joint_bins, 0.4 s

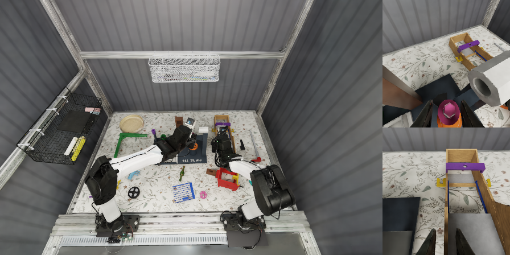R joints 17 86 38 15 17 10, 404 -222 112, 85 -2 -53, -2 -100 0, 24. L joints -49 105 79 -7 -18 -11, 387 -62 204, 76 -41 -50, -47 -88 0, 33. Camera -119 -55 894, 63 0 -78, -1 -100 -1

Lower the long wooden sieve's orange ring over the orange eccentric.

128 128 128 128 128 128 68 128 128 128 129 128 128 95
